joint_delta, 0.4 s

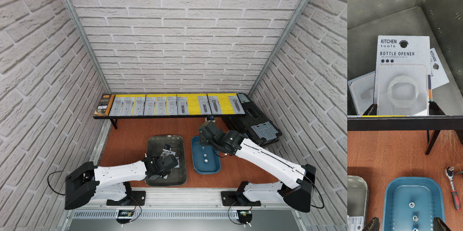R joints 49 73 67 -52 29 38, 269 -121 226, 66 4 -75, 5 -100 -1, 60. L joints -65 70 35 -31 -23 -42, 171 103 75, 51 -16 -84, -32 -95 -1, 50. Camera -124 61 886, 63 -1 -78, 0 -100 1

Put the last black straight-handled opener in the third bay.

R501503497497512500499 L486610565455406277498
